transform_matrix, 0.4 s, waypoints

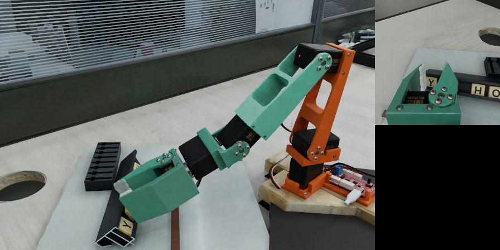R 189 102 62, 78 43 -45, 44 -89 -9, 21. Camera 53 400 298, 21 -88 -42, -97 -23 -1
matrix: 0.439 0.445 0.781 0.189 0.134 -0.892 0.433 0.102 0.889 -0.085 -0.451 0.062; gripper: 0.021

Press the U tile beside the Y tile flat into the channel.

matrix: 0.446 0.440 0.779 0.191 0.136 -0.894 0.428 0.101 0.885 -0.085 -0.459 0.059
